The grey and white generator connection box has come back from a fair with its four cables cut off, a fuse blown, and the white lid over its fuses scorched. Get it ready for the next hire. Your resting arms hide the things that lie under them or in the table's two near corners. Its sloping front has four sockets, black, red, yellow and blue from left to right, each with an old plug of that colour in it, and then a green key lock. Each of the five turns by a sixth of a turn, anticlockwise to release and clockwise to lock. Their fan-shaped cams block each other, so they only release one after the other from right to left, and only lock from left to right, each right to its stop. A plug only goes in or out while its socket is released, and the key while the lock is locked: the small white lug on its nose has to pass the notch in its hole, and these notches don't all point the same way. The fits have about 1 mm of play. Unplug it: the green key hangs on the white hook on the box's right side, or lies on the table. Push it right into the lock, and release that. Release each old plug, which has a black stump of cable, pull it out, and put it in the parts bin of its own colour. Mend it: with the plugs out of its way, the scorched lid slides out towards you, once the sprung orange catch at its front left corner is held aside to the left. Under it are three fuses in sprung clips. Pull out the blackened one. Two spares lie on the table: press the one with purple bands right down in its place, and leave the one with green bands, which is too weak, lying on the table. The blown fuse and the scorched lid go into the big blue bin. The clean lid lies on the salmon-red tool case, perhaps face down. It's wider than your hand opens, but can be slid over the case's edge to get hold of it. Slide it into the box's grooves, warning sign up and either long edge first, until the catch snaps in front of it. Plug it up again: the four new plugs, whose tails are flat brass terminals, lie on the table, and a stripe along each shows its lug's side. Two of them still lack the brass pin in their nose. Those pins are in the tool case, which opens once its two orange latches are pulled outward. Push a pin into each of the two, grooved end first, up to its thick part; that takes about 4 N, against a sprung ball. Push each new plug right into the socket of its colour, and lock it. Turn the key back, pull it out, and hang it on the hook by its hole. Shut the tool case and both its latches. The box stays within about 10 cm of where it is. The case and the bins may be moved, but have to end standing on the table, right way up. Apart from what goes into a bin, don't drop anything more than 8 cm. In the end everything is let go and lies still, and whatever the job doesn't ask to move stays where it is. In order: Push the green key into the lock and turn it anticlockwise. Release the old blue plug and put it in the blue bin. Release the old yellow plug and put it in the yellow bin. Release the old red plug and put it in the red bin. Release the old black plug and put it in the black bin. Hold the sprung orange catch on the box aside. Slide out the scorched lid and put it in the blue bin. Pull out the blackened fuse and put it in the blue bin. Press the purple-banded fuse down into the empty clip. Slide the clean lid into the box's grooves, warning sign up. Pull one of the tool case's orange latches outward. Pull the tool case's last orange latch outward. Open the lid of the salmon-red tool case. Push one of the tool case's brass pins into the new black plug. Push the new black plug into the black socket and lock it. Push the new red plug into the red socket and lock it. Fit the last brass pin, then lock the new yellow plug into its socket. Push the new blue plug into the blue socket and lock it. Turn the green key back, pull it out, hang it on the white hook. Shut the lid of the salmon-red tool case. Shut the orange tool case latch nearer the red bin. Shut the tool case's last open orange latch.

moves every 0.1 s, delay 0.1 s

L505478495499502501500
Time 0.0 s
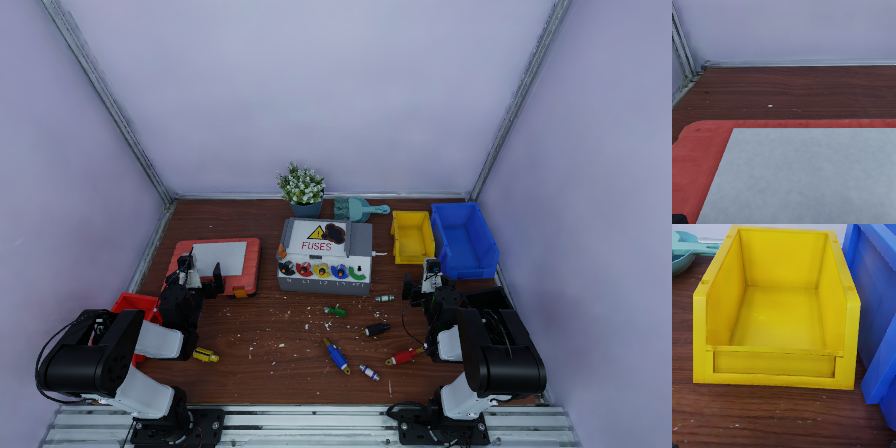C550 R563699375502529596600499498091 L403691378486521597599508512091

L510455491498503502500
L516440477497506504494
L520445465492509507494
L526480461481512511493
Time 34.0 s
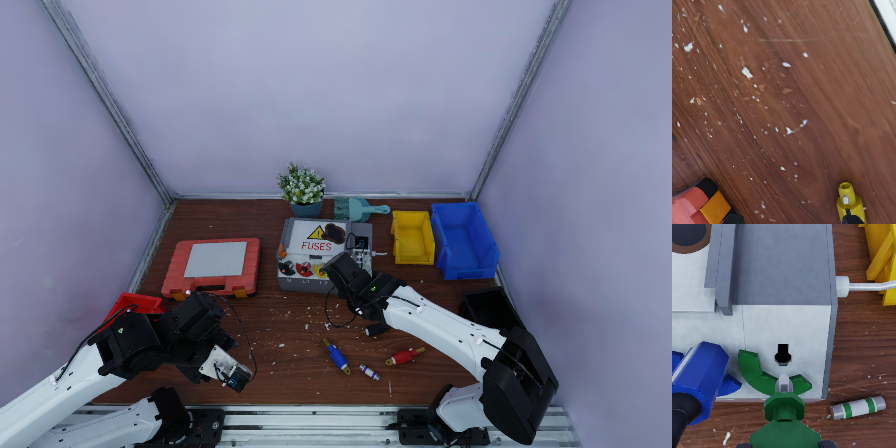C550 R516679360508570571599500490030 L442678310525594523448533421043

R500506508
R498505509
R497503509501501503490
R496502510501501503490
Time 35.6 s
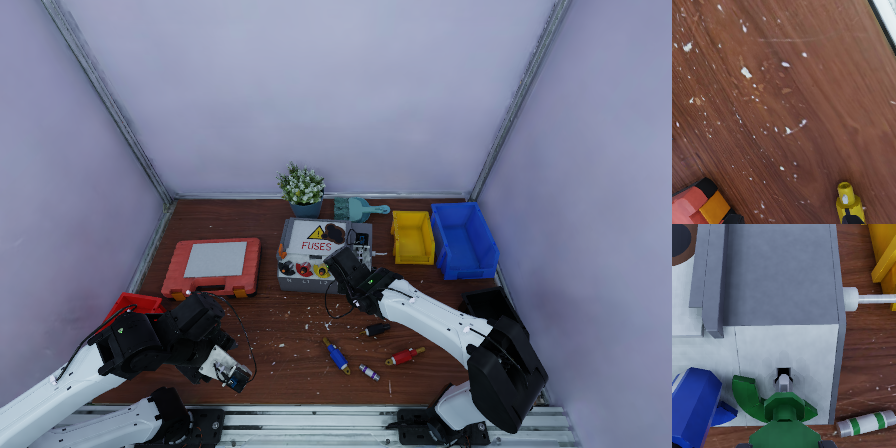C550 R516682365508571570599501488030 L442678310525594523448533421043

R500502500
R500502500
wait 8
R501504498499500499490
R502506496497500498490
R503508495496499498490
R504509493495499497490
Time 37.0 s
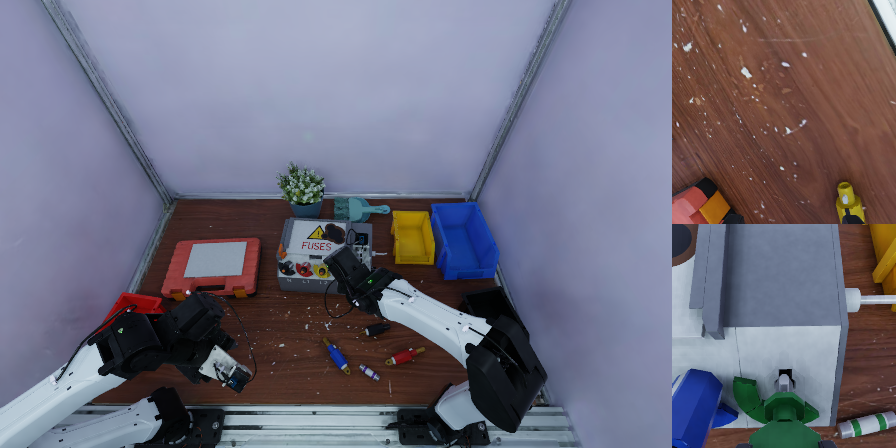C550 R515683365508571570599500488030 L442678310525594523448533421043

R506509491495499497490
R507511490494499496490
R506511490494499496490
R506511490494499496490
R507513489493499496490
R508515489492499495490
R508515489493499495490
R508516489493499495490
R507514492494499496490
R506512494495499497490
R505511495495499497490
R504510497497500498490
R503508499498500499490
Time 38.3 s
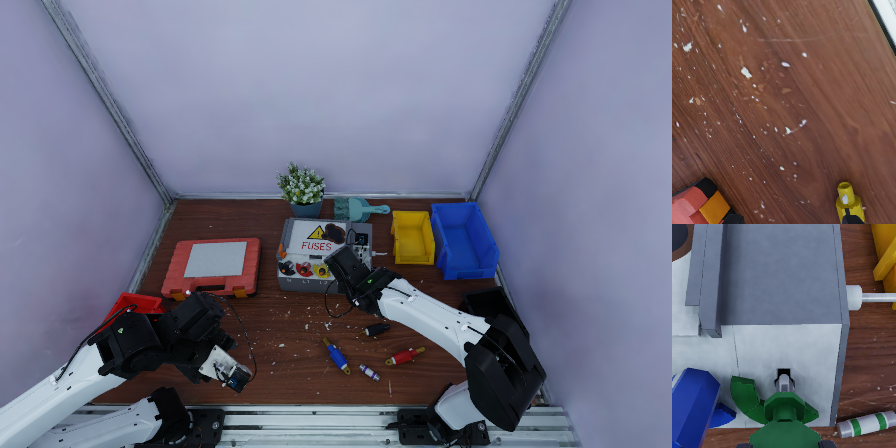C550 R516683366508572569599500488030 L442678310525594523448533421043

R502506499
R502507501
R501507503499500499490
R501507504
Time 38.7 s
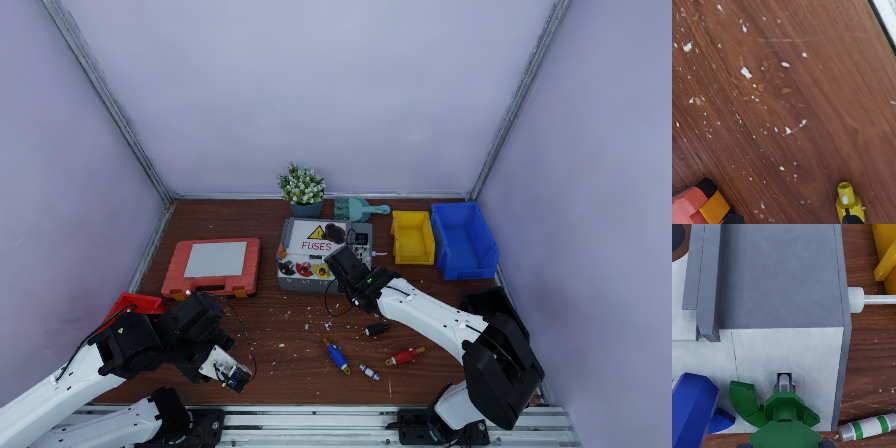C550 R516684366509572569599500487030 L442678310525594523448533421043

R501506505500499500490
R501505506
R501505506501500501490
R500504504
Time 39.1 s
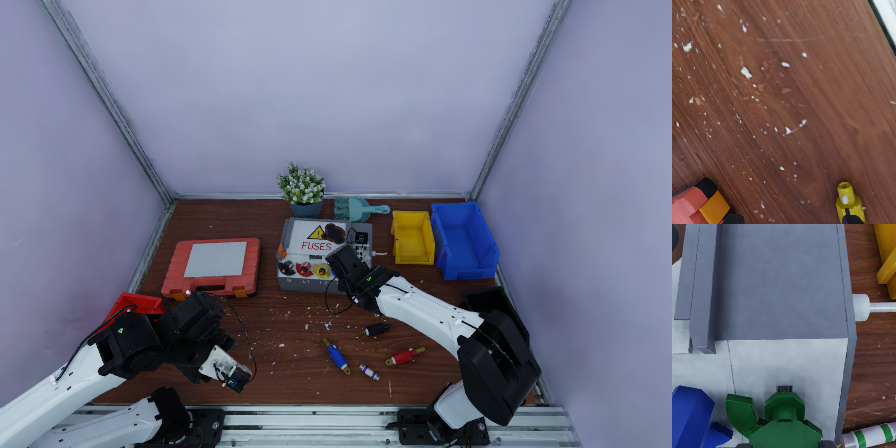C550 R516686368508572569599500488030 L442678310525594523448533421043

R500502502
hold
R500500500
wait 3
R500500500499488487490
R500500500499475475490
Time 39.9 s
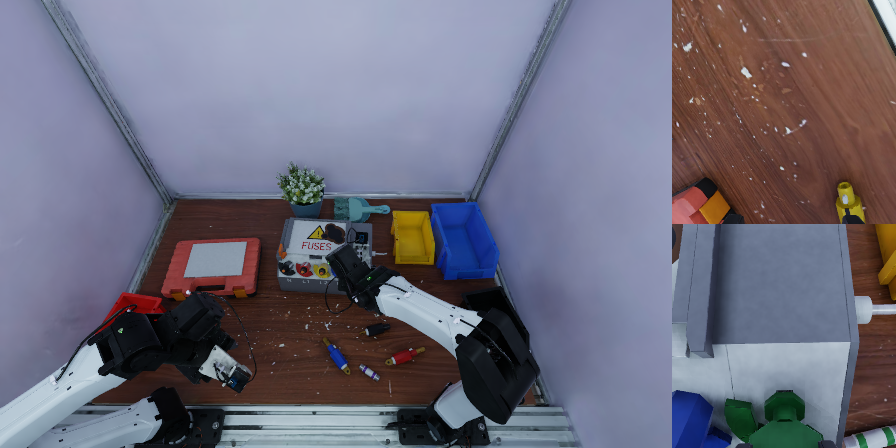C550 R516686369508572569599500488030 L442678310525594523448533421043

R500500500498465464490
R500500500498459459490
R500500500498457456490
R500501501498456454490
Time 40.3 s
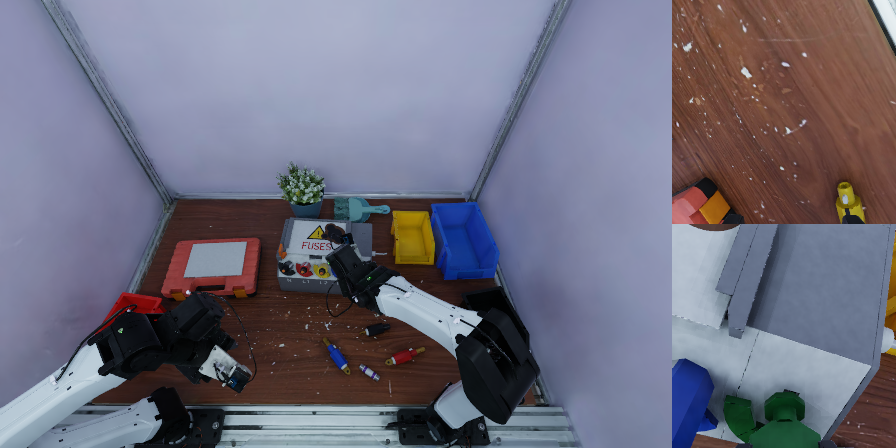C550 R516686369508571570594471519030 L442678310525594523448533421043

R500500501499465463490
R500500501500474471490
R500501501500482479490
R500501501500485482490
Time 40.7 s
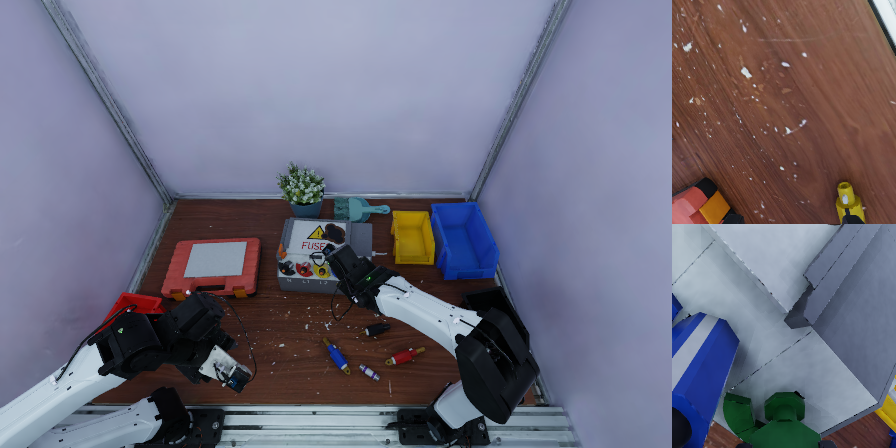C550 R516686369507571570568445548030 L442678310525594523448533421043

R500500501500487485490
R500501501500488486490
R500501501500488486490
R500501501501488486490
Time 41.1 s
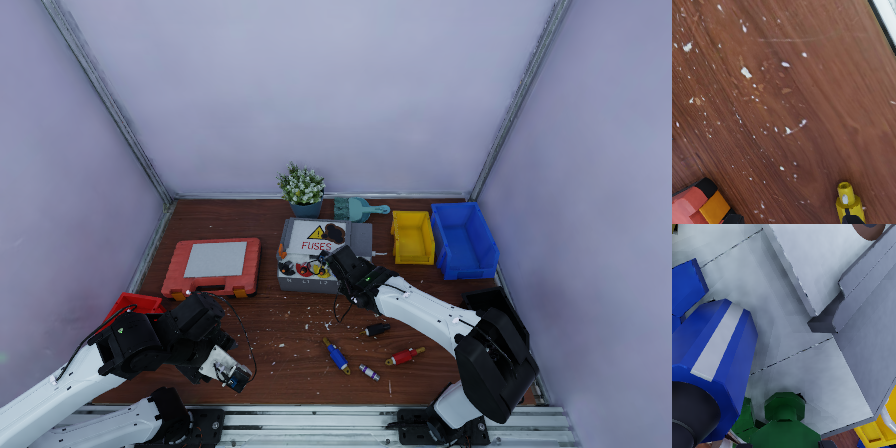C550 R515686369507570571553437557030 L442678310525594523448533421043

R500501501501492490490
R500501501500494493490
R500500500500500500490
hold
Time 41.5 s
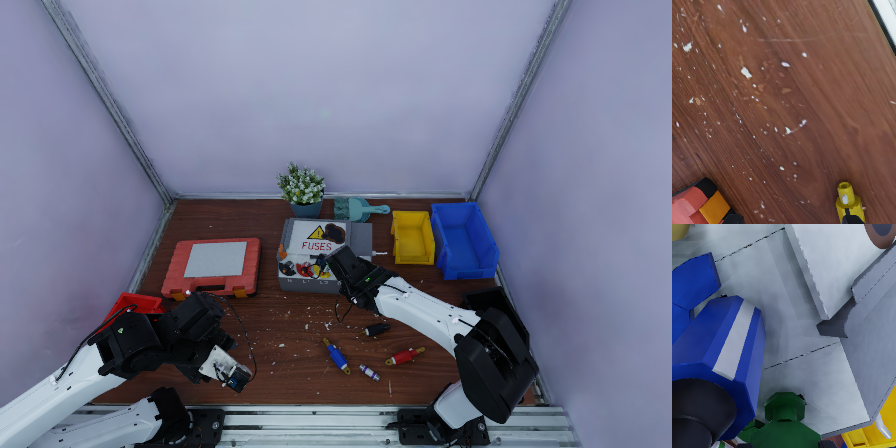C550 R516686369508570571547434559030 L442678310525594523448533421043

hold
hold
hold
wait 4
R500500500500500500515
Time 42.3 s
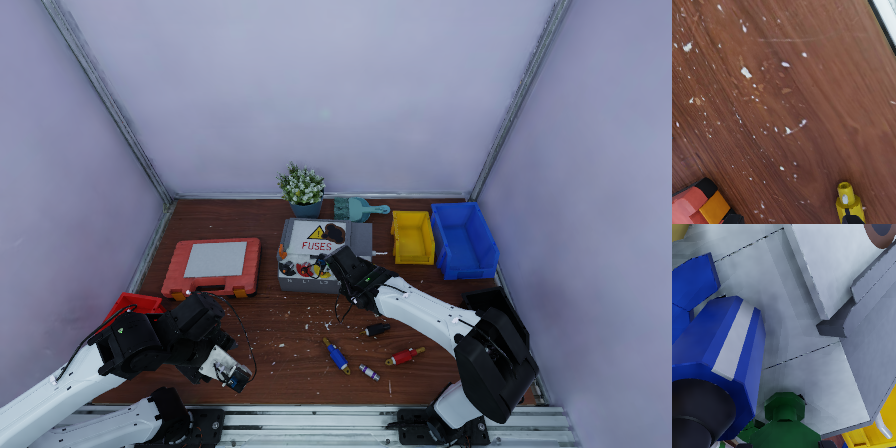C550 R516686369508570571547435559030 L442678310525594523448533421044

R500500500500500500515
R500500500500500500511
hold
hold
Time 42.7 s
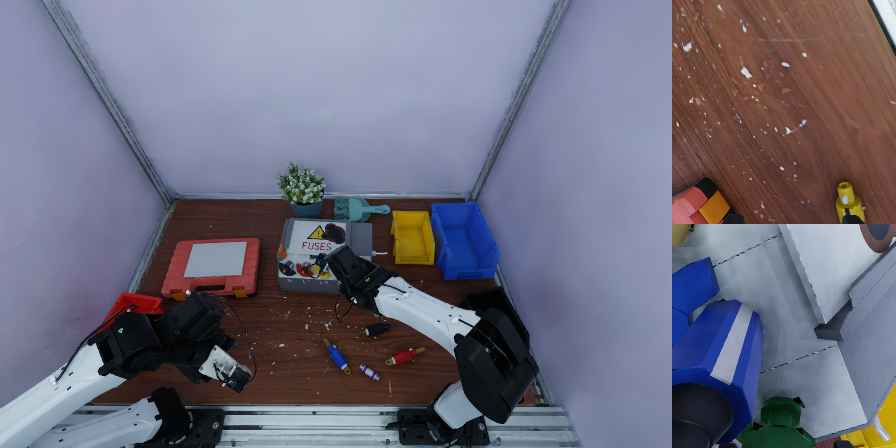C550 R515685369508569572547434559043 L442678310525594523448533421044

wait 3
R499488485
R498475472
R496461460500501501500
R497446457502504505500
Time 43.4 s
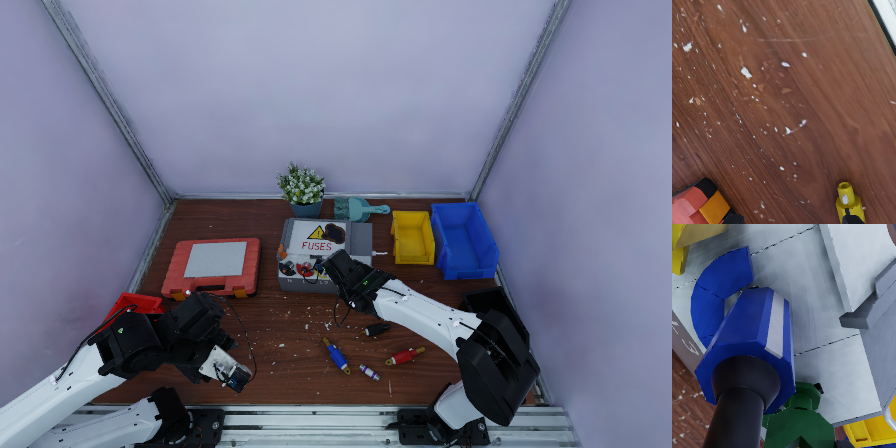C550 R514684365508571570544434561043 L442678310525594523448533421044

R499455466501510510500
R503470476501517514500
R505485486500521515500
R504489490500522517500
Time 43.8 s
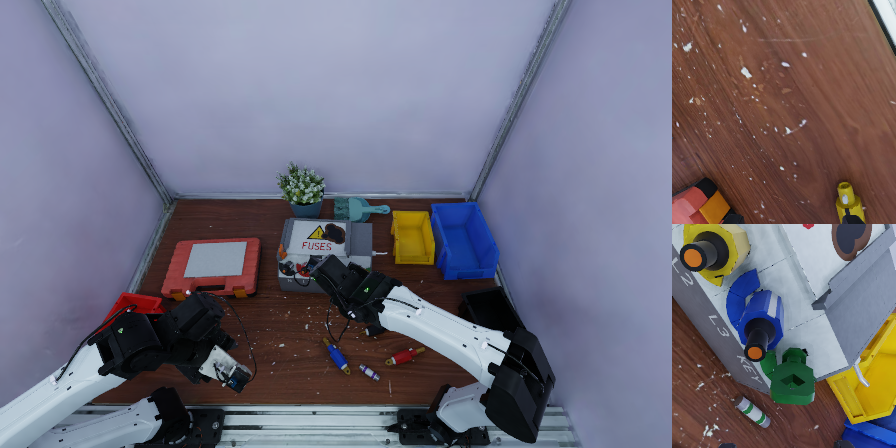C550 R510672355505570571554438557043 L442678310525594523448533421044

R499488493502522519500
R496488496502522521500
R495491497502522521500
R495491498502522521500
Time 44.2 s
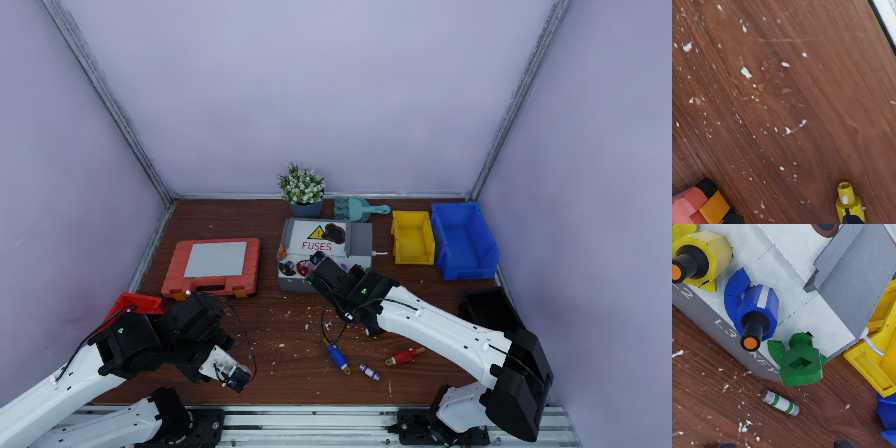C550 R510671353507570571573448545043 L442678310525594523448533421044

R494491499503522521500
R494490499503522521500
R494490499503522521500
R494490499503522521500
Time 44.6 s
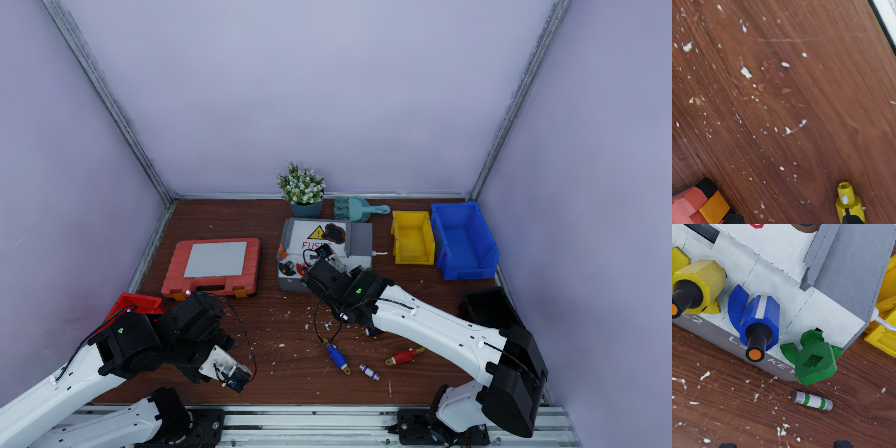C550 R508670352507571570588463528043 L442678310525594523448533421044

R495491499503522521500
R495491499503522520500
R495491500503522520500
R494491501503522521500
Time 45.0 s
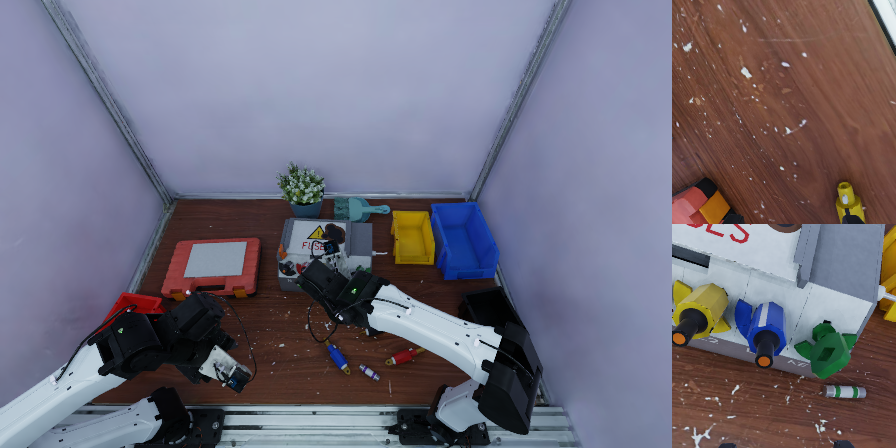C550 R506670352507571570598480510043 L442678310525594523448533421044

R494493502503522521500
R494494502503522521500
R494495504503522520500
R494496507504522521500
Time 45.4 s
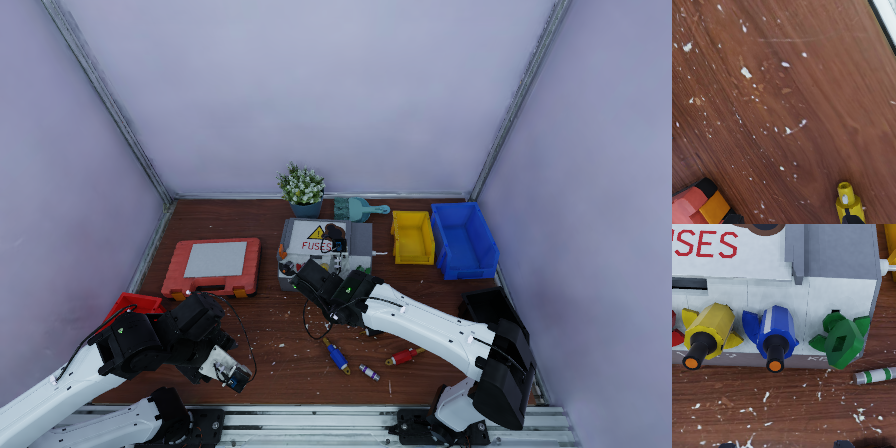C550 R504671352508572569600499490043 L442678310525594523448533421044

R496500512504517516500
R498502515504512512500
R499504516503508508500
R502507514502507505500
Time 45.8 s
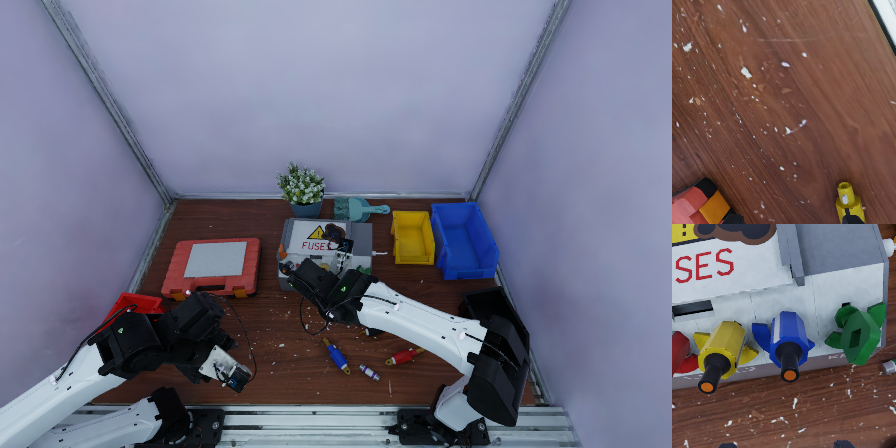C550 R502672354507571570596513477043 L442678310525594523448533421044

R502508512501505503500
R501508509501504502500
R501507509501503502500
R501508508501503502500
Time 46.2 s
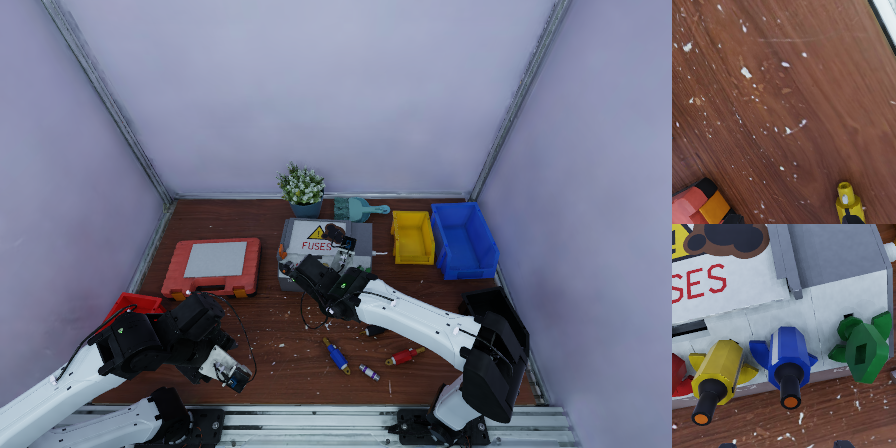C550 R502674357508570571595516473043 L442678310525594523448533421044

R502508508500503502500
R502506506
R501503504
R501502502
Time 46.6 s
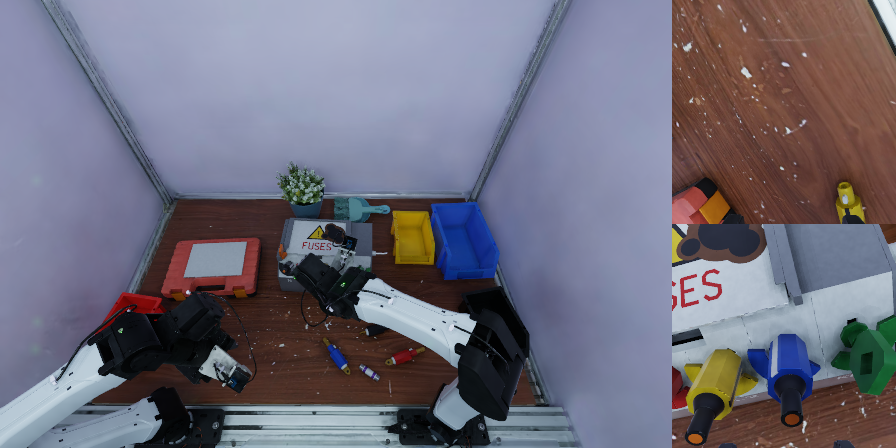C550 R502676359508570571594517472043 L442678310525594523448533421044

R501502501
R502502501
R502502501
R502502501
R501502501
hold
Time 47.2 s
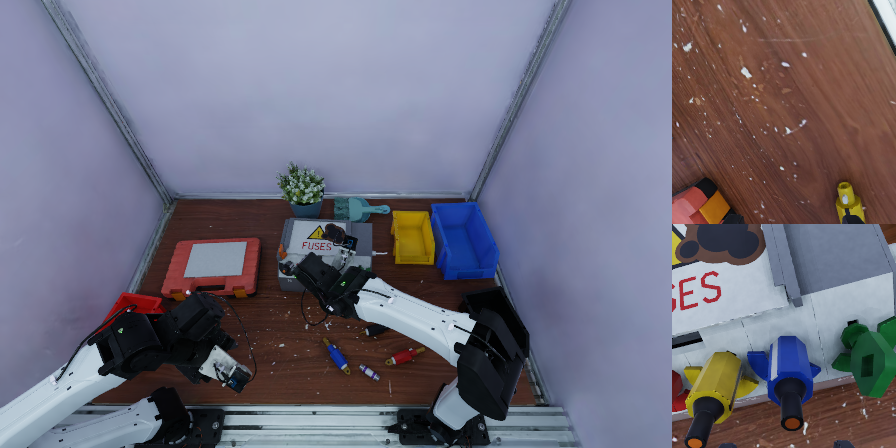C550 R502676359508570571594518471043 L442678310525594523448533421044

hold
hold
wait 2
R502508508
R503515515500499500500
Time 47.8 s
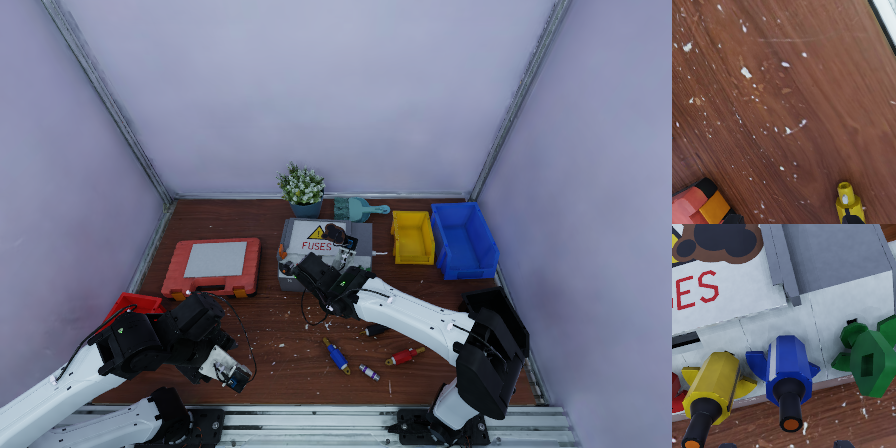C550 R502676360509570571594518471043 L442678310525594523448533421044

R502515514
R498512513
R494508512502496501500
R495504510502497500500
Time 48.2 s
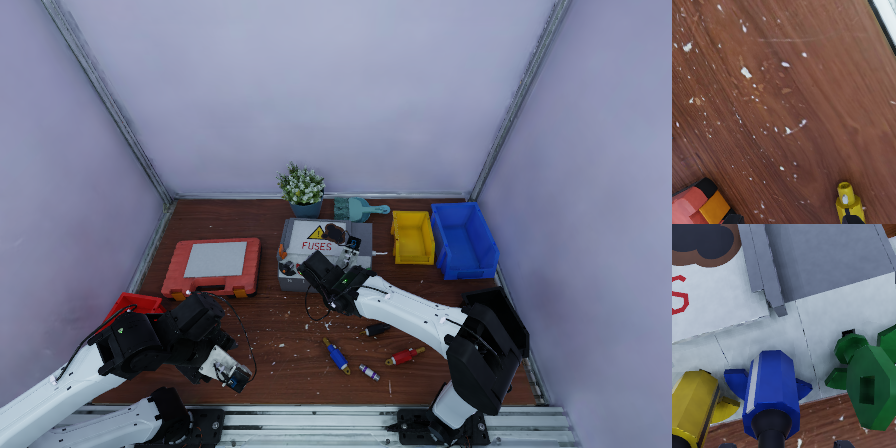C550 R504682363510571570593518469043 L442678310525594523448533421044

R497506510
R496505510501497500500
R497505509
R497503507
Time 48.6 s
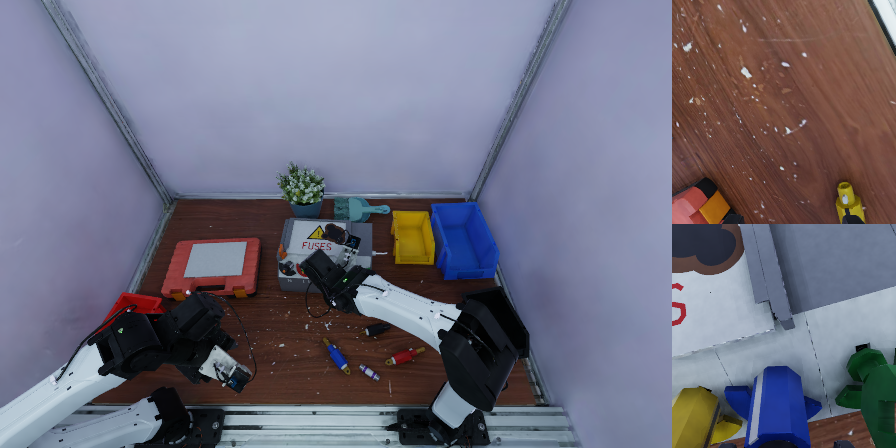C550 R504684366509571570593519469043 L442678310525594523448533421044

R496503506
R497504506
R498505507
R498506507
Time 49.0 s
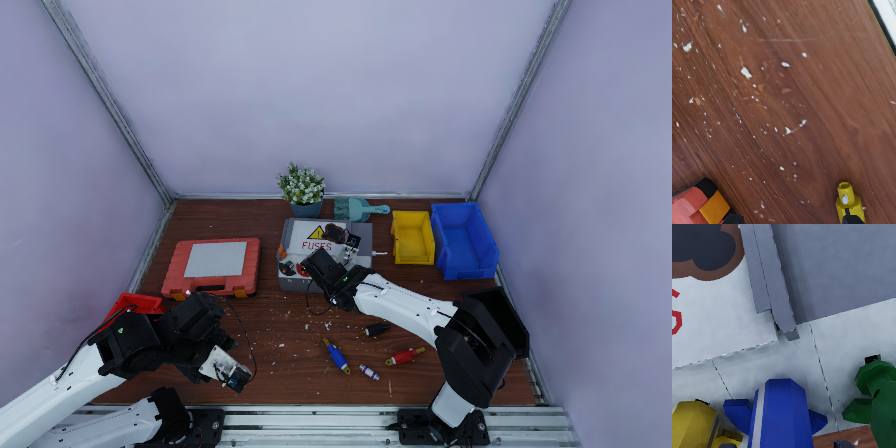C550 R504686368508570570593520470043 L442678310525594523448533421044

R498503506
R497501503
R498499502
R498499501500498498492
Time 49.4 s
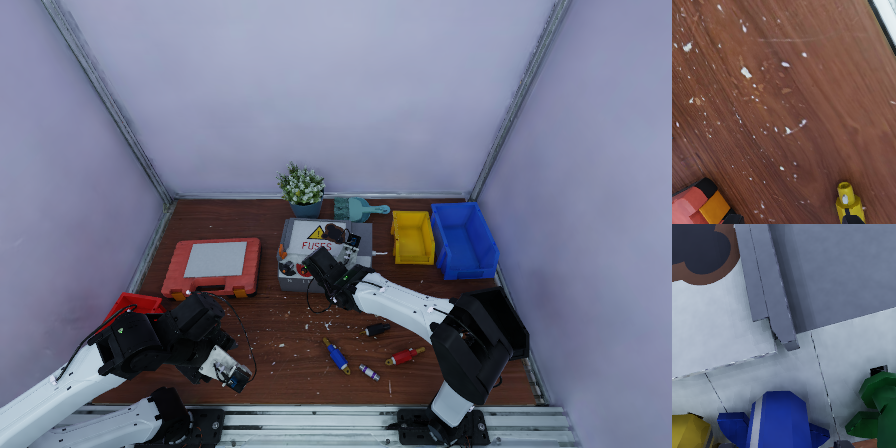C550 R504687370508571570593520470043 L442678310525594523448533421044

R498499501500498498492
R498499501
R498498501
R498497500
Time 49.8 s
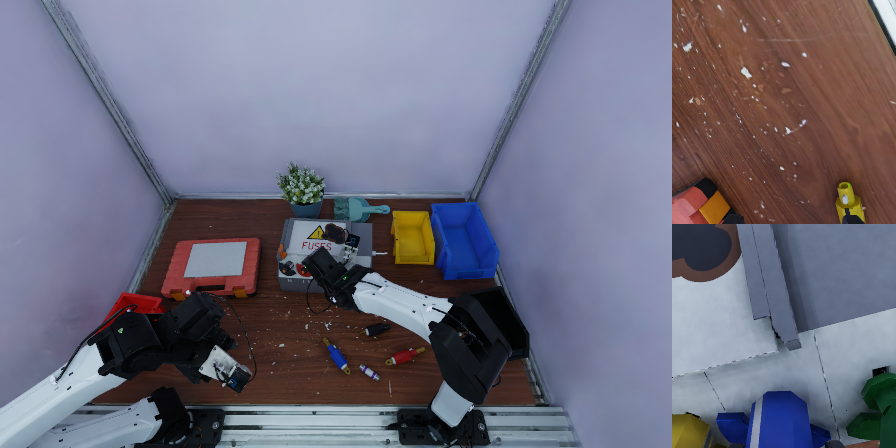C550 R504688370508571570594518470036 L442678310525594523448533421044

R498497500
R499497500501500500478
R499497501501500501478
R500497500501500500487
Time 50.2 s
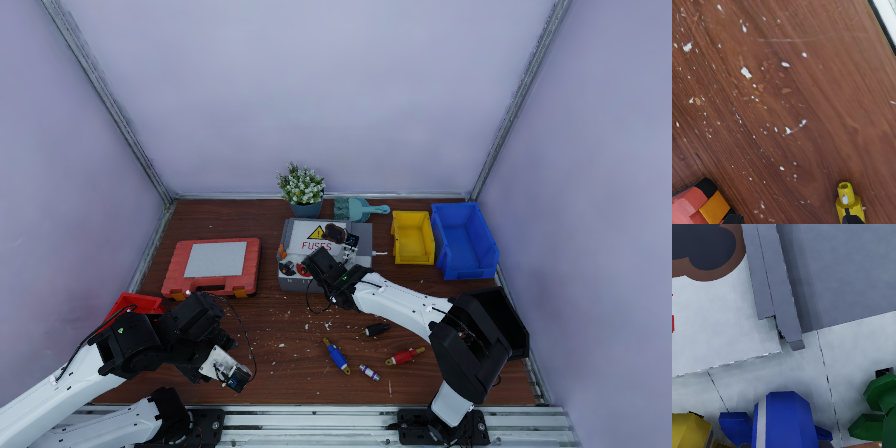C550 R504688370508571570594518471027 L442678310525594523448533421044

R500498500501500500488
R499498500501500500488
R500498501500488488490
R501498501500476475490
R500498501499466465490
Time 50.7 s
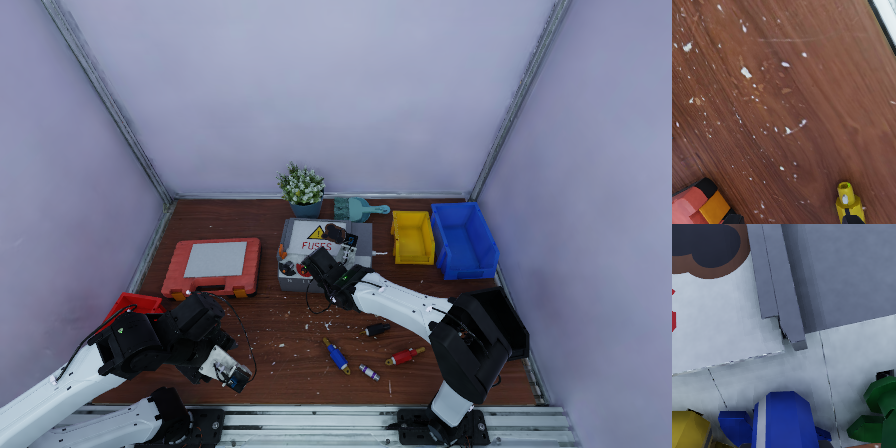C550 R504688370508570570596513476027 L442678310525594523448533421044

R499498500499460459490
R499498501499457457490
R499498501498456455490
R499499501499465464490
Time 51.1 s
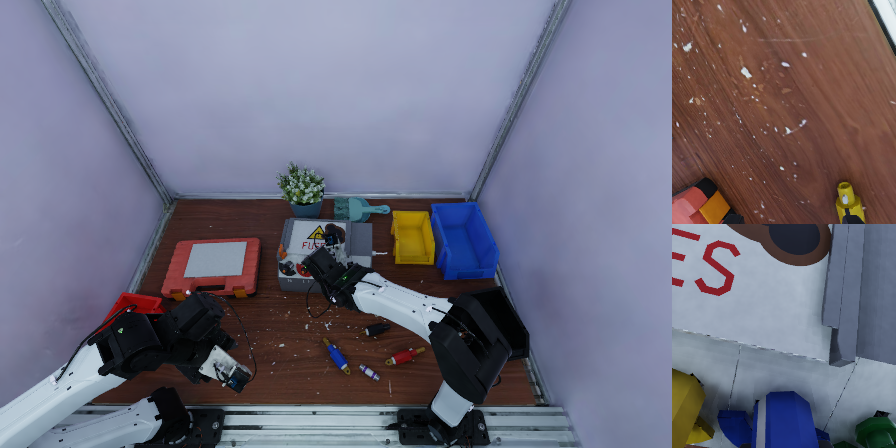C550 R504687370508569571596476513027 L442678310525594523448533421044

R498499500499473474490
R498500500499481481490
R498500500499484485490
R498500500499486487490
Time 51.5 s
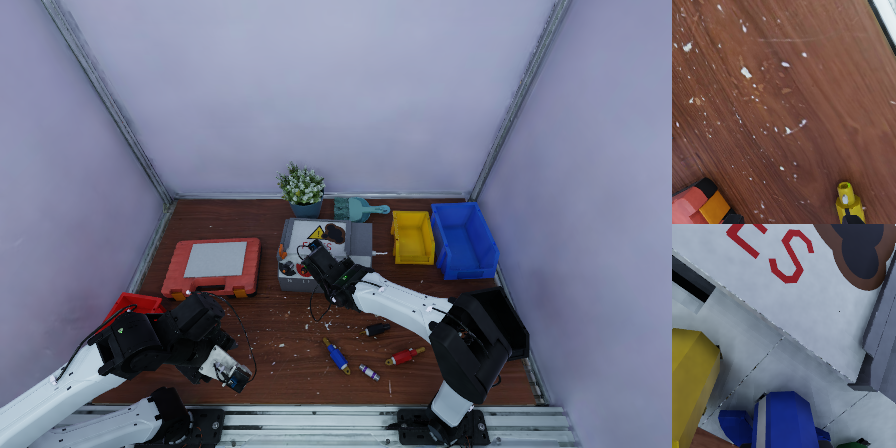C550 R504687370507569572580453537027 L442678310525594523448533421044

R498500500499487488490
R498500500499488489490
R498500500499488489490
R498500500499490492490
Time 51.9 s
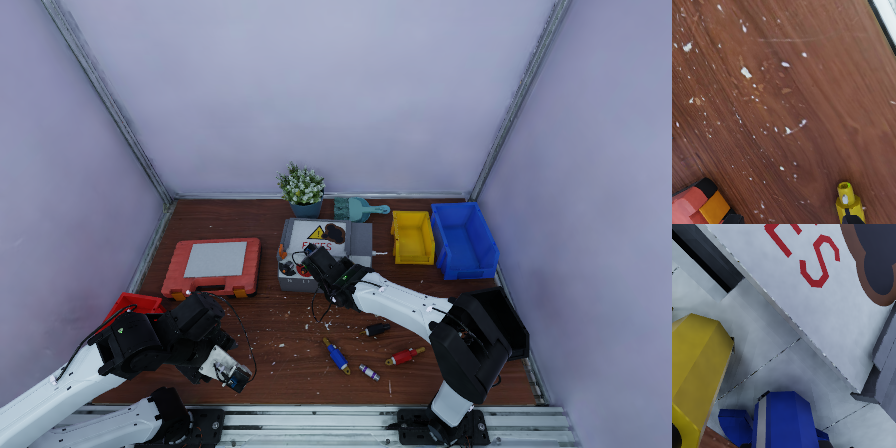C550 R504687371507569572570445546027 L442678310525594523448533421044

R500500500500500500490
R500500500500500500490
hold
hold
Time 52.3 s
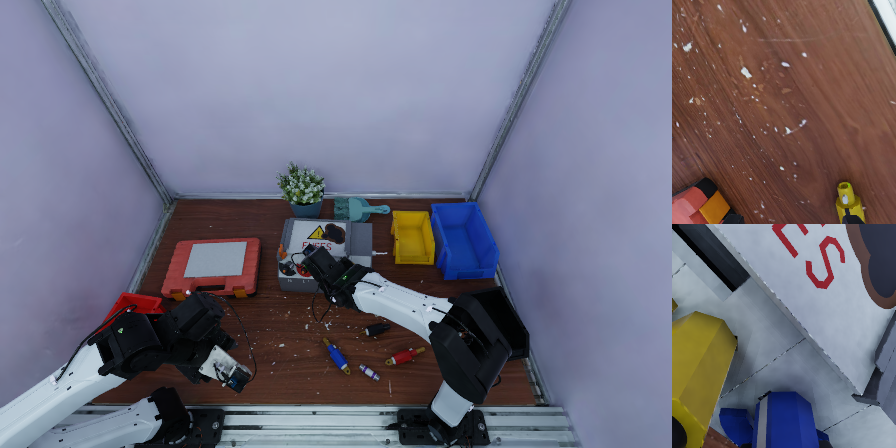C550 R504687371507569572569444547026 L442678310525594523448533421044

R500500500500502502490
R500500500500504505490
R500500500500504504490
R499500500500503504490
R499498497500503503490
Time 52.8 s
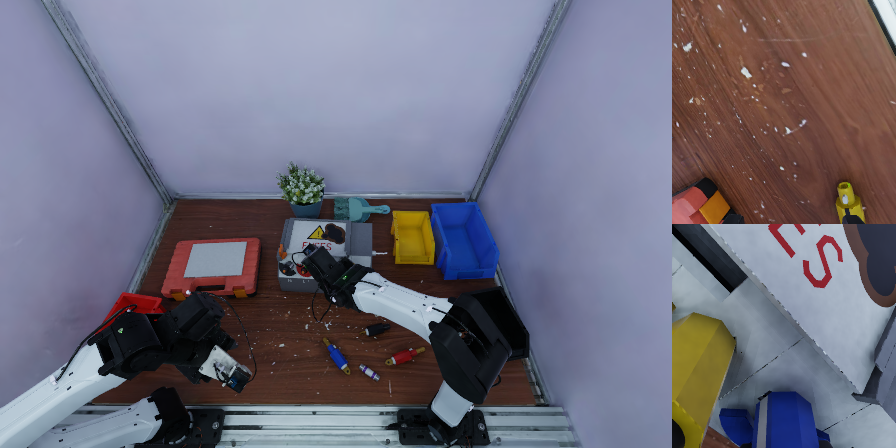C550 R504687370507569572570445546026 L442678310525594523448533421044

R499496495500502503490
R500495496500502503490
R500493494500502502490
R500491492
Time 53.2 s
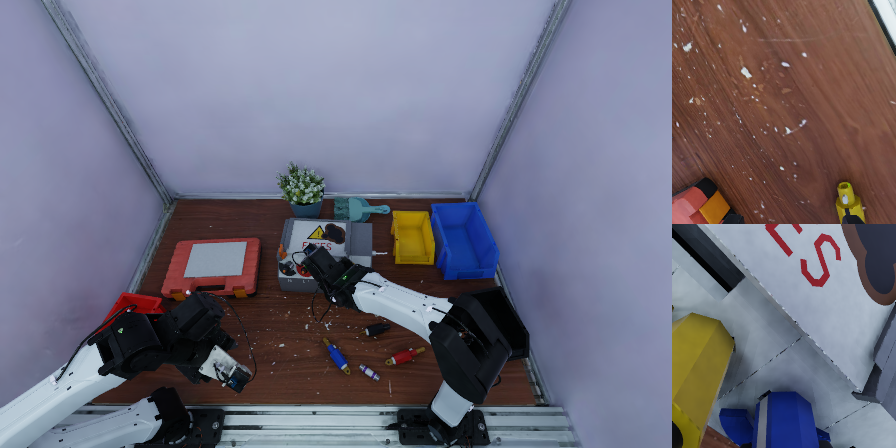C550 R504687370507569572571446545026 L442678310525594523448533421044

R500491492
R500492493500502503490
R500493494500501503490
R500494494500501503490
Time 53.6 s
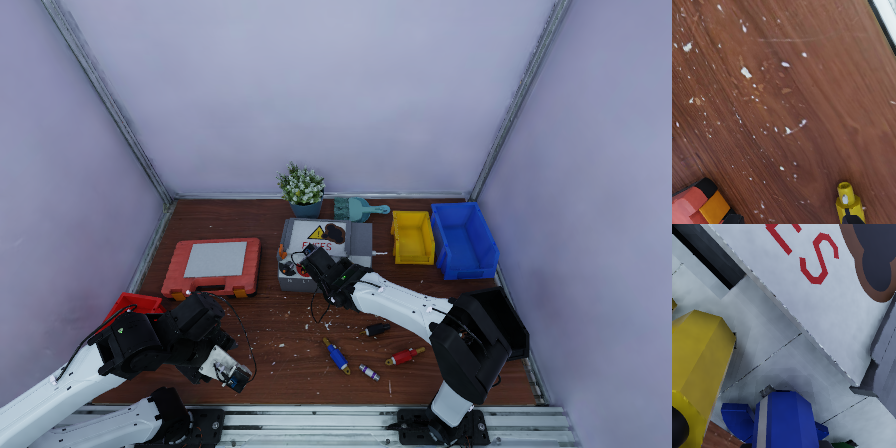C550 R504686370508569572571445545026 L442678310525594523448533421044

R500494494
R500494494
R500495495
R500497498
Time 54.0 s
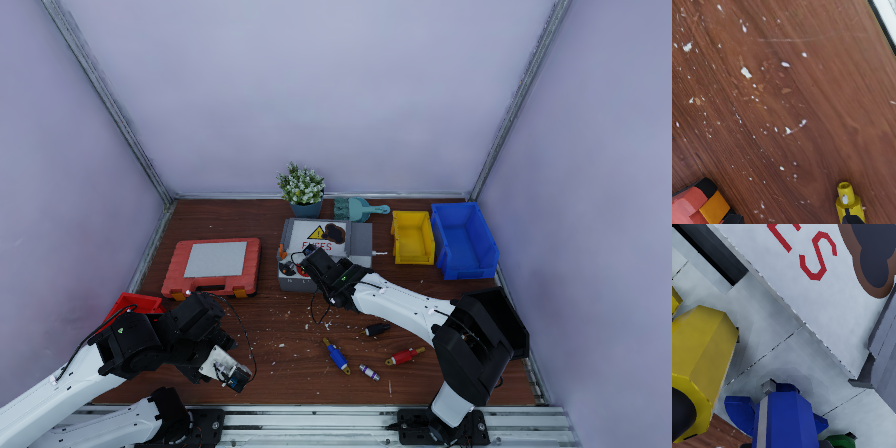C550 R504685369508569572571446545026 L442678310525594523448533421044

hold
hold
hold
R499483484
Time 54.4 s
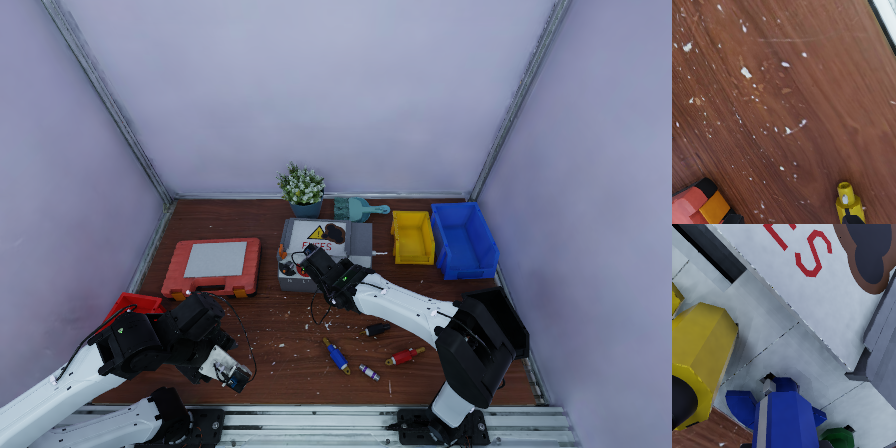C550 R504685368507569572572447544026 L442678310525594523448533421044

R498466467
R511448470498502501490
R526438484496506502490
R544446503492510503490
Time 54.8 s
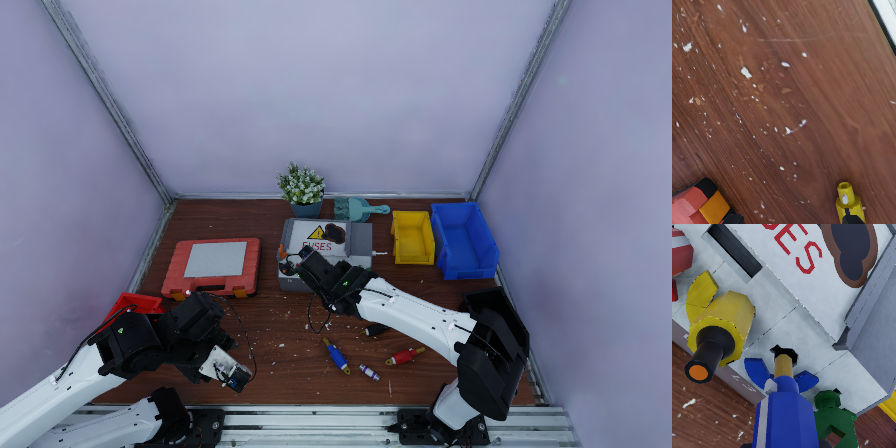C550 R503673361504569572573449545026 L442678310525594523448533421044

R555458511488512502490
R550482518486510501490
R538497522486507502490
R527508527487505502490
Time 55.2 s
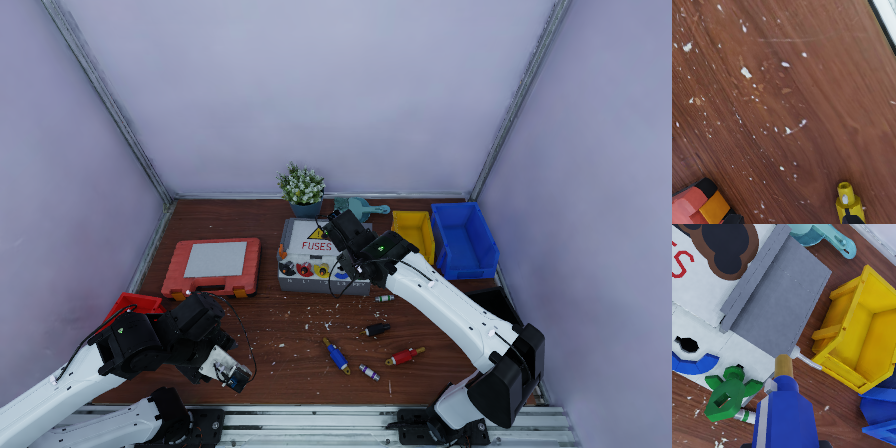C550 R519656366509573567583457535026 L442678310525594523448533421044

R514514521489501501490
R511516525491500502490
R513515528492501503490
R517512537493502505490
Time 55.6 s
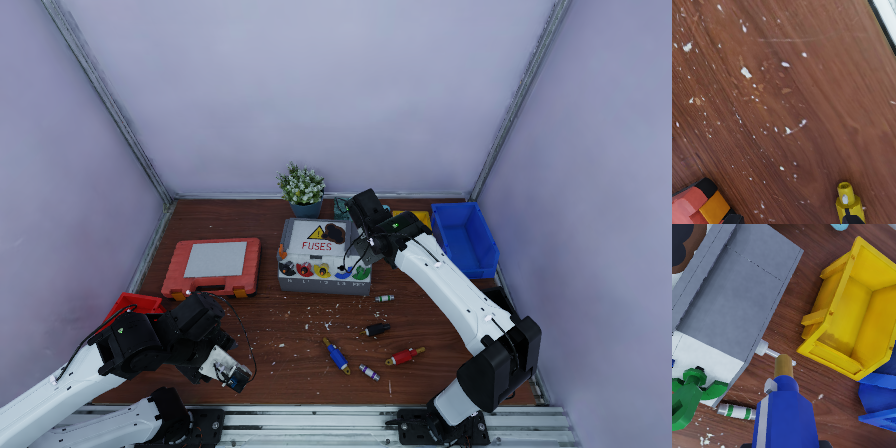C550 R527658373511580559588464532026 L442678310525594523448533421044

R513511530495501503490
R514512528495500504490
R517512529496500505490
R522511536497501506490
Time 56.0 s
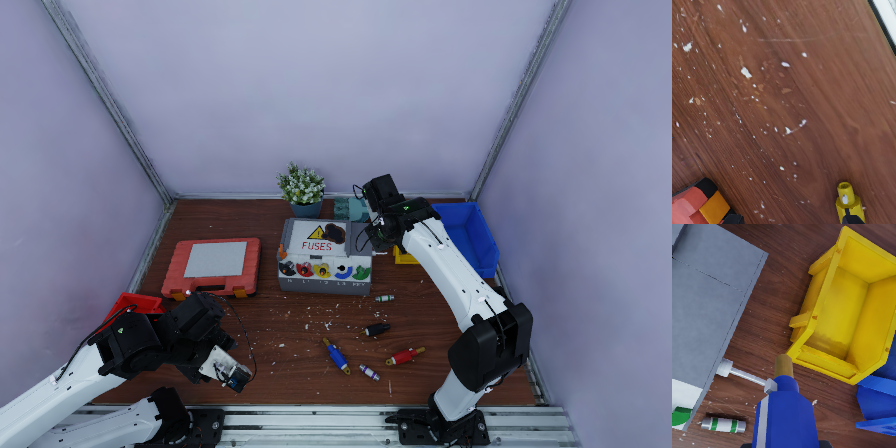C550 R534660381510583555591470528026 L442678310525594523448533421044

R518511530498501504490
R516511529499499505490
R518510530499499505490
R524509536500500507490
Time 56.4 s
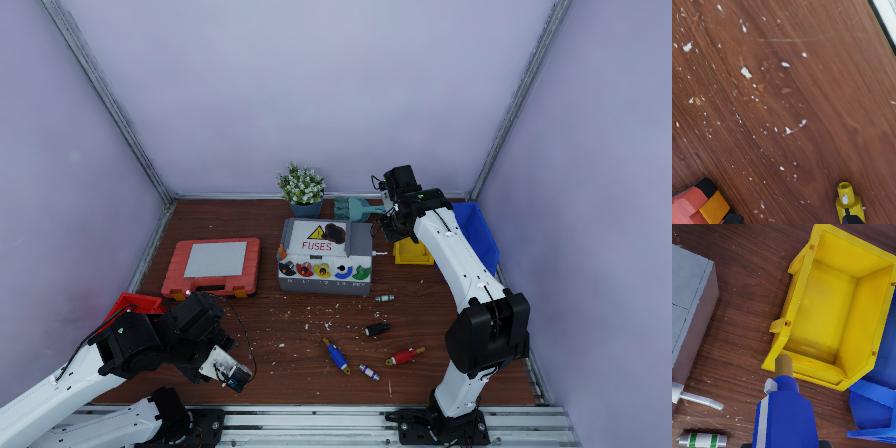C550 R542663388509585552594476524026 L442678310525594523448533421044

R521508531500500505490
R521510529501499505490
R522510528501499505490
R528510532502499506490
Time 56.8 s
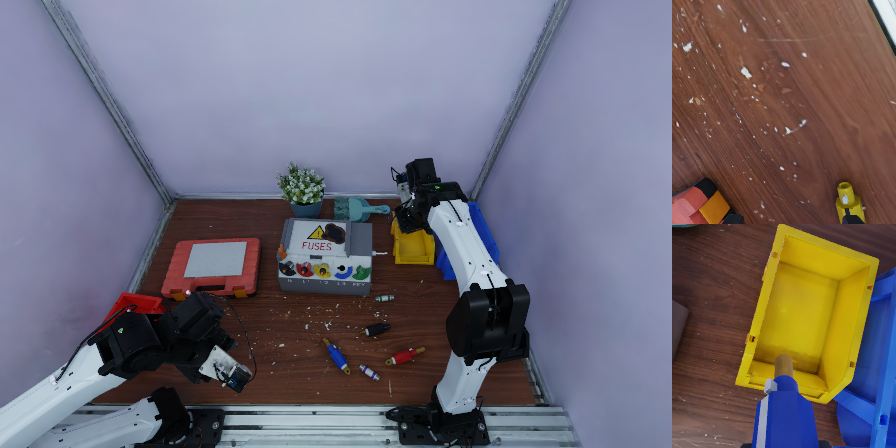C550 R552665394507586551596481519026 L442678310525594523448533421044

R523509528501499505490
R524510526502499505490
R525510525502499505490
R531511527503499506490
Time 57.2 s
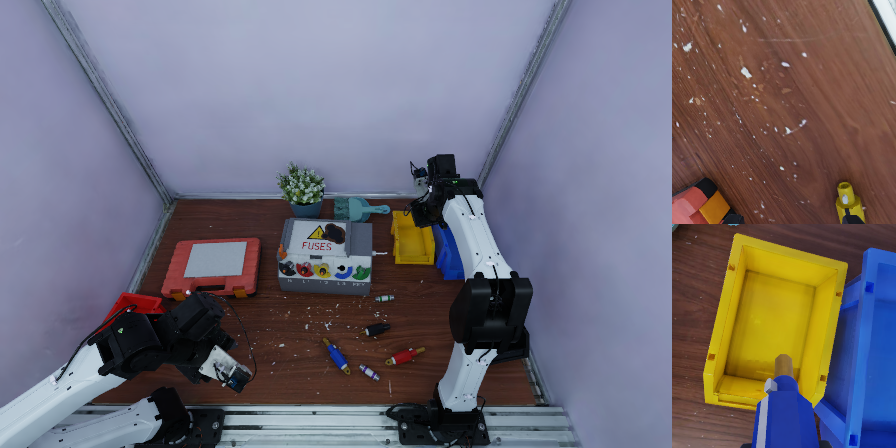C550 R562666400505586551598486514026 L442678310525594523448533421044

R527509524502499504490
R528510523503499504490
R528510522503498505490
R534511523504499506490
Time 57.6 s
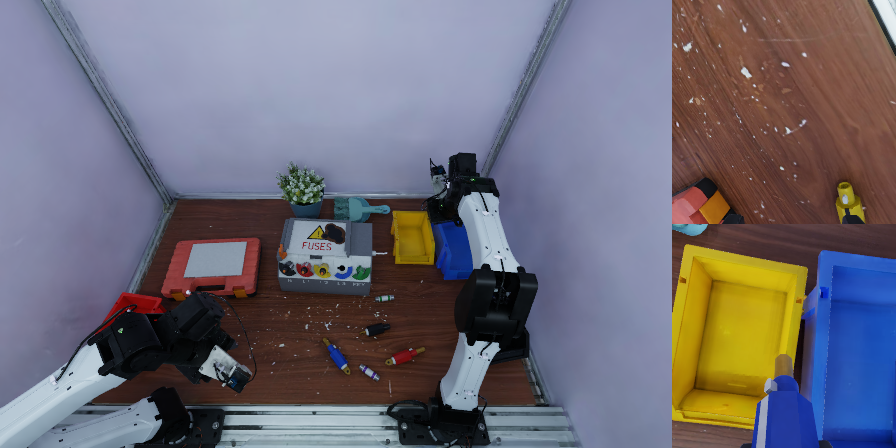C550 R572668404504586552599490509026 L442678310525594523448533421044

R528510521503499504490
R530510519503499504490
R531510518504498504490
R536510519505498505490
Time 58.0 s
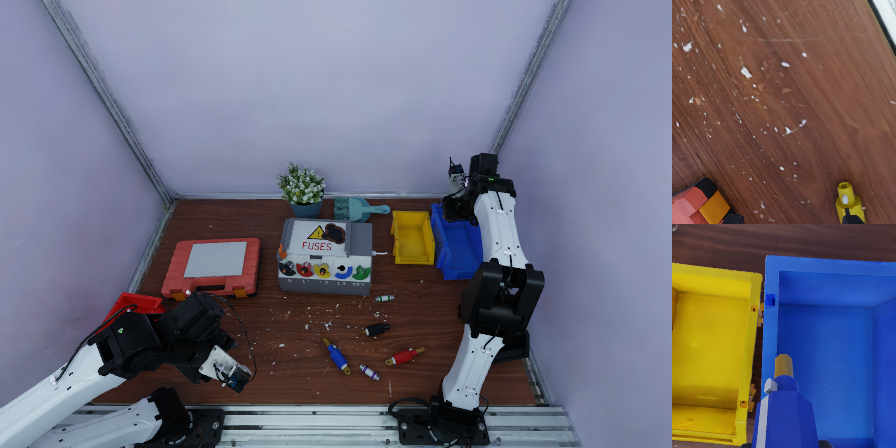C550 R583670407502585553600495504026 L442678310525594523448533421044

R531511516504498503490
R528519517504498503490
R524526518504497503490
R518527518504496503490
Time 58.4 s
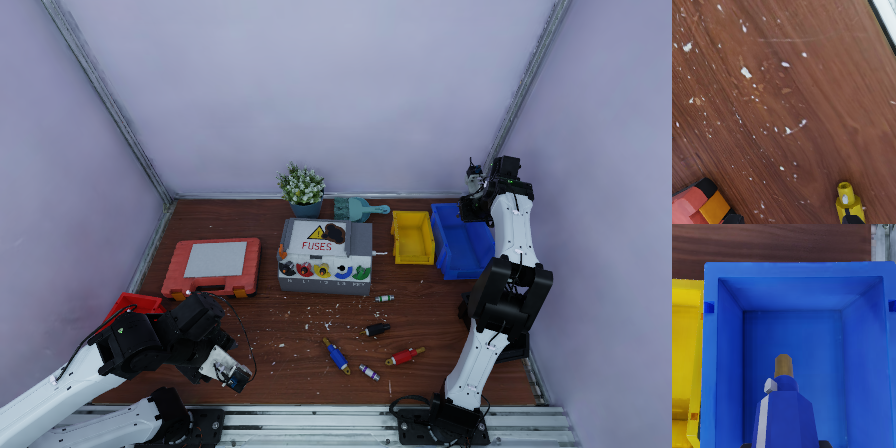C550 R595671408502583556600498500026 L442678310525594523448533421044

R511541517502496502490
R504551516501496502490
R498544515501495501490
R498543516501495501490
